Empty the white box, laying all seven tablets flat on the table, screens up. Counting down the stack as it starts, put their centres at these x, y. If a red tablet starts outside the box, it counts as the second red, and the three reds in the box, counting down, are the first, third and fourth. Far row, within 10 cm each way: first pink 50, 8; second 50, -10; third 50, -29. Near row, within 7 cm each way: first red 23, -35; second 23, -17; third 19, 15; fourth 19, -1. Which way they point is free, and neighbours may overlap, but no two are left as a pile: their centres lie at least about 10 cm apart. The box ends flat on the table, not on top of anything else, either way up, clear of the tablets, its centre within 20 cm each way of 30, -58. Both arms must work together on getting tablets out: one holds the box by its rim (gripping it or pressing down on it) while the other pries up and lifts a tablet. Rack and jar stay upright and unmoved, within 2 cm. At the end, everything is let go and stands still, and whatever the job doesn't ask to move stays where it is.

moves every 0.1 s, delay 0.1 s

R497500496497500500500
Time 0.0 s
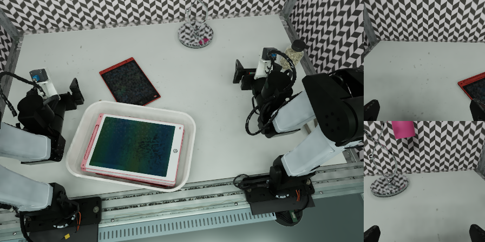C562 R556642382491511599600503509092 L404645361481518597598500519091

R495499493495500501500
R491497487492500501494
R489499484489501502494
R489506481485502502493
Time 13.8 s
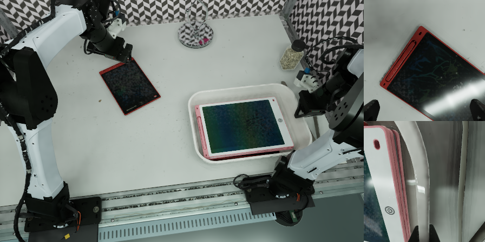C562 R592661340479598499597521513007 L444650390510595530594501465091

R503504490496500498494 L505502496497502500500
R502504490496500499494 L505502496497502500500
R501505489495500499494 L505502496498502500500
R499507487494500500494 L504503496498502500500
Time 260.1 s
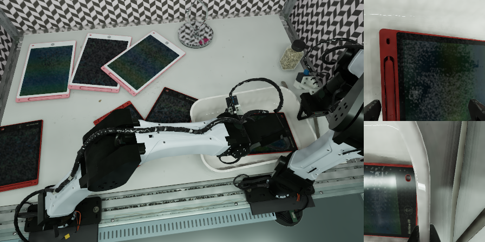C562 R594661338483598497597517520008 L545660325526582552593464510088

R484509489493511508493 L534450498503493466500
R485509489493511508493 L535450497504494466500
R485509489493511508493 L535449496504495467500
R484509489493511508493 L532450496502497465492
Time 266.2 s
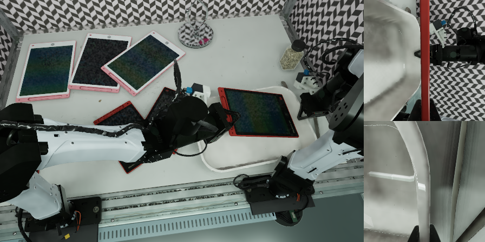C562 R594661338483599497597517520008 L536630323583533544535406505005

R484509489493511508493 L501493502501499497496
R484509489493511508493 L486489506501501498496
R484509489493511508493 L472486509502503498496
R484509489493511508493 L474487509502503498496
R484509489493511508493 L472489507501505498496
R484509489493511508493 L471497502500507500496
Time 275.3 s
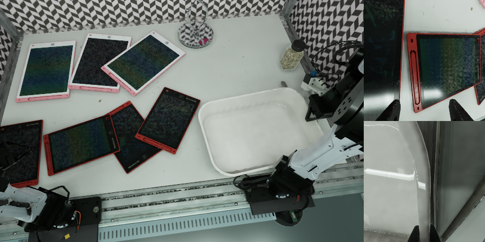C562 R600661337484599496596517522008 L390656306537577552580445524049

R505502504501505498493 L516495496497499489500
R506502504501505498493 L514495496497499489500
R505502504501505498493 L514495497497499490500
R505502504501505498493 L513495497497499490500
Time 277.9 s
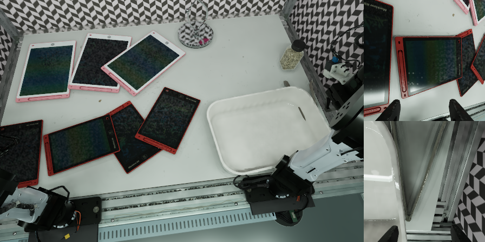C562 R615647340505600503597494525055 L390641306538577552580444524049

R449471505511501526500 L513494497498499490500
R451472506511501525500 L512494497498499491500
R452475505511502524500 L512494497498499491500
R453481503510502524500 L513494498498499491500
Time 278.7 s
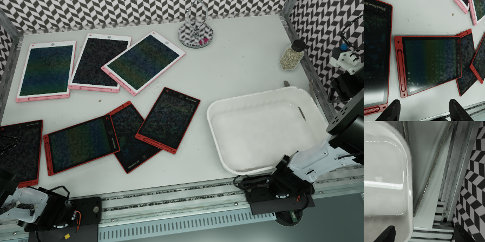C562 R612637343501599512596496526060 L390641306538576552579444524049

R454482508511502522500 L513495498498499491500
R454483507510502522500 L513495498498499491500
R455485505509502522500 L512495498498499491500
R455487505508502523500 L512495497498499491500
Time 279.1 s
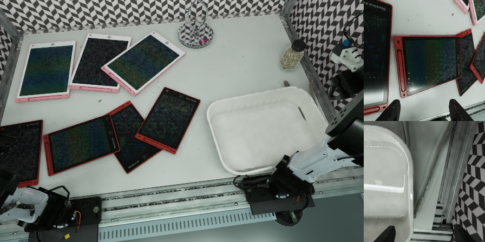C562 R612635344501599516596495527060 L390641306538576552579444524049

R455489504507502523500 L512495497498499491500
R456490503507502523500 L512495498498499491500
R456490503507502522500 L513495498498499491500
R456491503507502522500 L512495498498499491500
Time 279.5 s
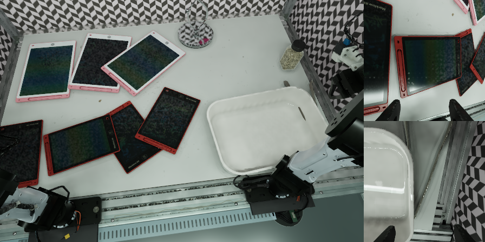C562 R611635344501599516596495527060 L390641306538576552579444524049

R456491503507502522500 L512495497498499491500
R456491503507502522500 L512495497498499491500
R456491503507502522500 L512495498498499491500
R456491502507502523500 L513495498498499491500
R458492503506501522500 L513495498498499491500
R462494504506500520500 L512495497498499491500
R466495505505500518500 L512495497498499491500
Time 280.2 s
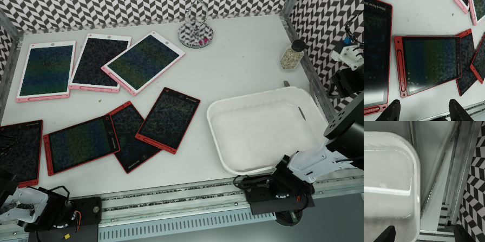C562 R609634343497598517597498525060 L390640306538577552579444524049

R468495505505500518500 L512495498498499491500
R468495505505500517500 L513495498498499491500
R469495506506500517500 L512495498498499491500
R470495506506500517500 L512495497498499491500
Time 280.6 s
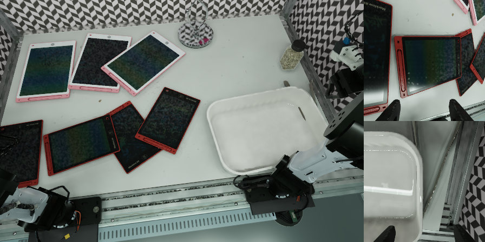C562 R608634343496598517597499525060 L390640306538577552579444524049

R470495506506499517500 L512495497498499491500
R470495506506499517500 L512495498498499491500
R470495506506499517500 L513495498498499491500
R470495506506499517500 L513495498498499491500
R470495506506499517500 L512495497498499491500
R472495506506500515500 L512495497498499491500
R477495507506500513500 L512495498498499491500
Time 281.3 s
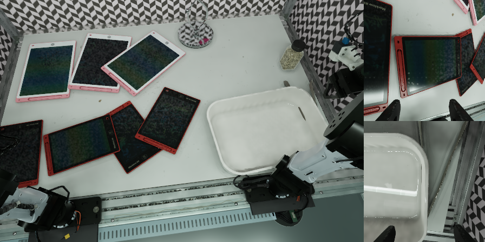C562 R605634343491598517597505525060 L390640306538577552579444524049

R481496508506500511500 L513495498498499491500
R484496508506500509500 L512495498498499491500
R485496508506500508500 L512495497498499491500
R486496508505500508500 L512495497498499491500
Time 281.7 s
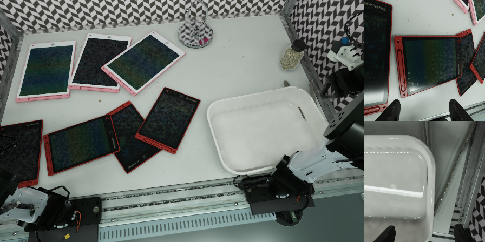C562 R604633342489598517597506524060 L390640306538577552579444524049

R486496508505499508500 L512495498498499491500
R486497508505499508500 L513495498498499491500
R487497508506499508500 L512495498498499491500
R487496508506499508500 L512495497498499491500
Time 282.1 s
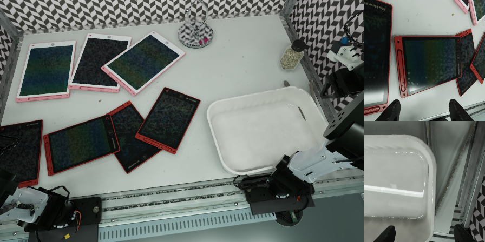C562 R604633342489598517597507524060 L390640306538577552579444524049

R473496508505501508500 L512495497498499491500
R459496507505502507500 L512495498498499491500
R447497505504503507492 L513495498498499491500
R444499502503505507492 L513495498498499491500
R449501501501507507495 L512495497498499491500
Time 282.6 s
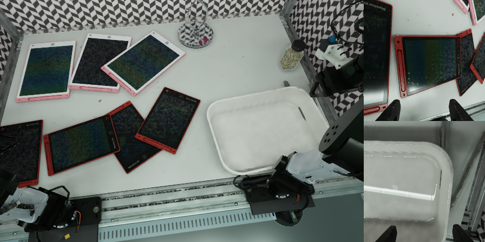C562 R594632343489598518596506526055 L390640306538577552579444524049

R450504501499508507493 L512495497498499491500
R451505501499510507494 L512495498498499491500
R457505501499510506500 L513495498498499491500
R457505500499511506494 L512495498498499491500
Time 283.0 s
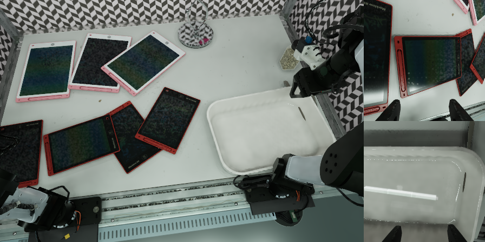C562 R577632341490598517597506524047 L390640306538577552579444524049

R455505501499511506494 L512495497498499491500
R461505501499510506500 L512495497498499491500
R461506501499511506493 L512495498498499491500
R459507501498512505493 L513495498498499491500
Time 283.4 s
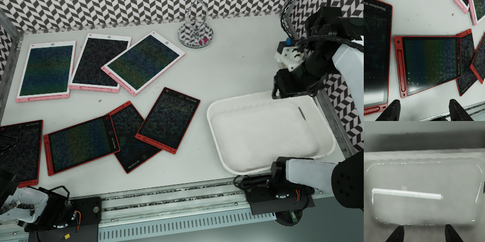C562 R567633340491598517598505519040 L390640306538577552579444524049

R464507501498509505500 L513495498498499491500
R461509501497511506491 L512495497498499491500
R460511500496512505491 L512495497498499491500
R463512500496510505500 L512495497498499490500
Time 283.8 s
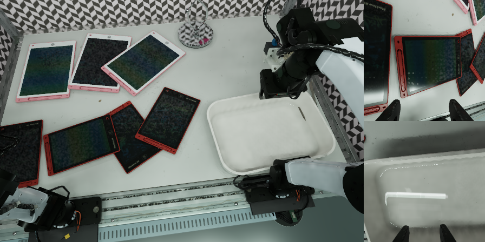C562 R556633340493598517599505514029 L390640306538577552579444524049

R461516500495512505489 L512495498498499491500
R460518501494514504489 L513495498498499491500
R462518500494513503494 L513495498498499491500
R462523500493515503484 L512495498498499491500
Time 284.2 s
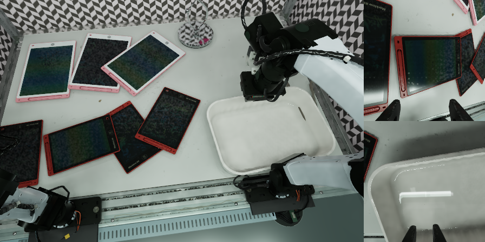C562 R544637339495599513600504507017 L390640306538577552579444524049

R463526501493518503484 L512495497498499491500
R464527501493517503500 L512495497498499491500
R468534501492518502500 L512495498498499491500
R474540501491520501500 L512495498498499491500
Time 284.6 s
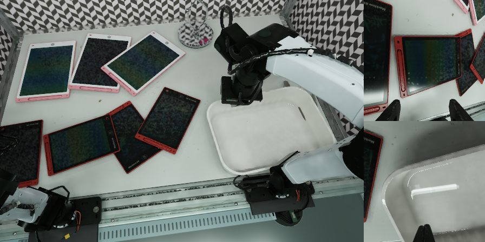C562 R534644339499600509600502493000 L390640306538577552579444524049

R480537500492518501500 L512495498498499491500
R486535498492516502500 L512495498498499491500
R489531497493514502500 L512495498498499491500
R486524498494509503500 L512495498498499491500
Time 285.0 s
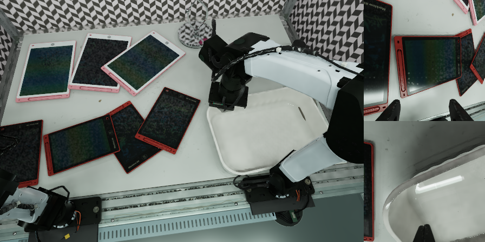C562 R531654340503600504597498477000 L390640306538577552579444524049

R482519498495506503500 L512495497498499491500
R480513498495503504500 L512495497498499491500
R479508498496502504500 L511495498498499491500
R479505500496502504500 L510495499498499492500
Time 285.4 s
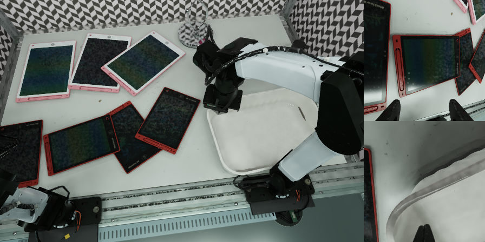C562 R528657341504600503596497474000 L391640306539576551579443524049

R478504500496501504500 L509496499498499492500
R478504500496501504500 L509496499498499492500
R479505499495501504500 L509496498498499492500
R480505498495501504500 L509496498498499492500
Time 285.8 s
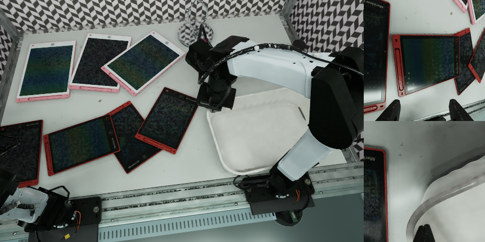C562 R524657342503600504596498474000 L391640305539576551579443524049

R481505498495501503500 L508496498498499492500
R483506497495501504500 L508496499498499493500
R486506496495501504500 L508496499498499493500
R494504493495501504500 L508496499498499493500
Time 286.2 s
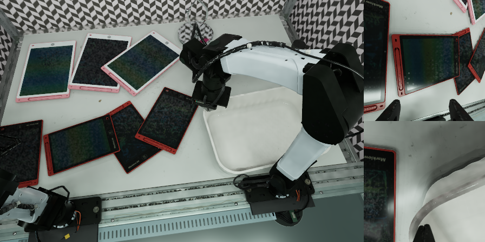C562 R521657343503600503596498473000 L391640305540576551578443524049

R498501492495501504500 L508496498498499493500
R502488491495501504500 L508496498498499493500
R505476489495501504500 L508496498498498492500
R504458489496500504500 L508497498498499492500
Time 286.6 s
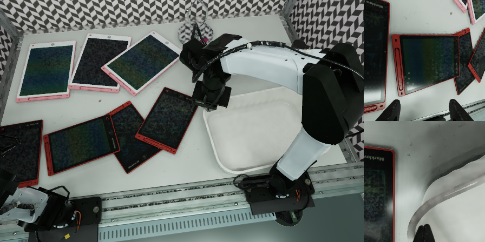C562 R521656343504600503596497473000 L391640305540576551579443524049

R502446490496500505500 L509496499498499492500
R501446490495499504500 L509497499498499492500
R503451487493499502500 L509496499498499493500
R504472484492499501500 L508496498498499493500
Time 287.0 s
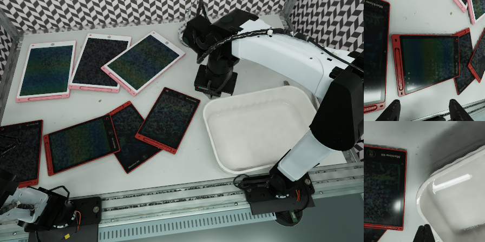C562 R521637344500600507596502473000 L391640305540576551578443524049

R504489484491499500500 L508496498498499493500
R503501485491500500500 L508496498498498492500
R500502488493500501500 L508496499498499492500
R497502492494500502500 L509497499498499492500
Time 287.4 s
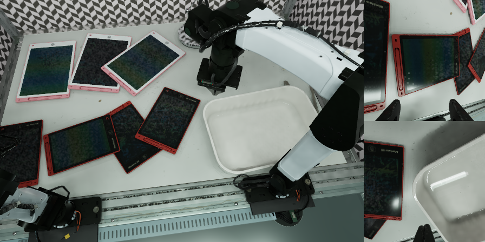C562 R523634342502600504596499473000 L391640305540576551578443524049

R496502493495500503500 L509497499498499493500
R496502494495500503500 L508497498498498492500
R496502494495500503500 L508497498498499492500
R496502494495500503500 L508497498498499492500
R496502494495500503500 L509497499498499492500
R495502494495500503500 L509497499498499492500
R495502495495500504500 L509497499498499492500
R495502495496500503500 L509497498498499492500
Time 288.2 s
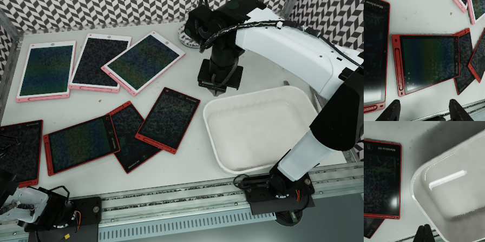C562 R523634342503600503596498473000 L391640305539576551579443524049

R495502496496500503500 L508497498498499492500
R496502496496500503500 L507497499499499493500
R496502496496500503500 L506497499499499494500
R496502496496500503500 L506497500499499495500
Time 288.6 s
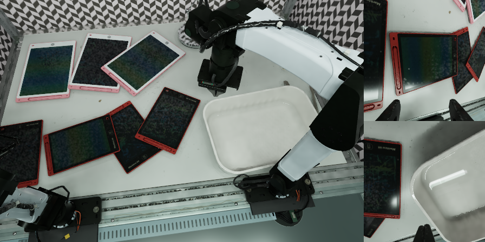C562 R523634342503600503596498473000 L392640305541576551577442525049

R496502496496500503500 L506497500499499495500
R496502496496500503500 L506497500499499495500
R496502496497499502500 L505497500499499495500
R497502497 L505497500499499495500
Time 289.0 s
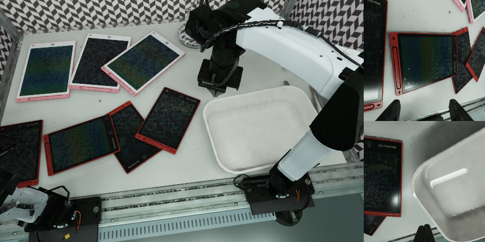C562 R523634341501600501596500472000 L392640305541576551577441525049

R498502498 L504497500500499496500
R499502499 L504498500500499496500
R499502499 L504498500500499496500
R499502499 L504498500500499496500
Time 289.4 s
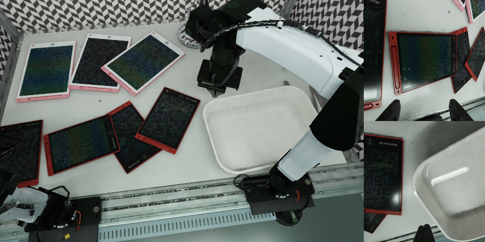C562 R522634341500600500596500473000 L392640305542576551577441525049

R505500500499500500517 L504498500500499496500
R511499500499500500517 L504498500500499496500
R516498501499500500531 L505498501500500496500
R518497500499499500519 L505498501500500496500
R517496497500499500527 L504498501500500496500
